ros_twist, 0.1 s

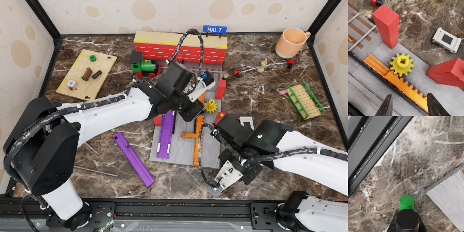R 121 -151 64, -6 4 -100, 73 68 -2, 18. L 326 -58 92, 26 -59 -76, -85 -52 11, 44. Camera -3 5 702, 43 3 -90, 1 -100 -3

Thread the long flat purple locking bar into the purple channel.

right_twist: {linear: {x: 0.069, y: -0.039, z: 0.000}, angular: {x: -0.02, y: -0.04, z: -0.71}}
right_gripper: {position: 0.000}
left_twist: {linear: {x: -0.080, y: 0.110, z: 0.030}, angular: {x: 0.09, y: 0.42, z: 0.50}}
left_gripper: {position: 0.050}
